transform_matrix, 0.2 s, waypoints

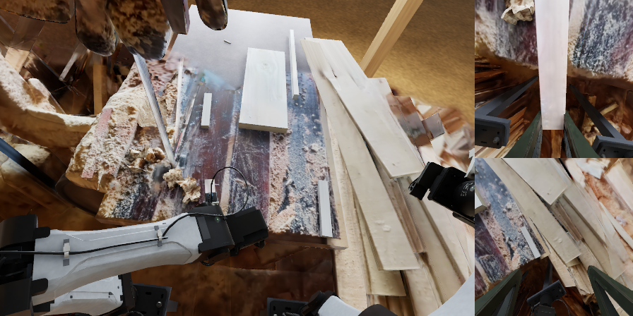R 219 -405 308, 41 -22 -88, -48 -87 -1, 92. L 142 28 84, 22 5 -97, 23 -97 0, 29. Camera -2 -1 700, 56 -1 -83, 9 -99 7
right matrix: 0.772 -0.485 0.412 0.219 -0.432 -0.875 -0.220 -0.405 0.467 -0.008 -0.884 0.308; gripper: 0.092
left matrix: 0.948 0.226 0.223 0.142 0.221 -0.974 0.048 0.028 0.228 0.004 -0.974 0.084; gripper: 0.029

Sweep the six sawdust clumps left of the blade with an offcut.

right matrix: 0.772 -0.484 0.412 0.219 -0.431 -0.875 -0.220 -0.404 0.467 -0.008 -0.884 0.308
left matrix: 0.956 0.186 0.226 0.150 0.179 -0.983 0.053 0.029 0.231 -0.010 -0.973 0.072; gripper: 0.000
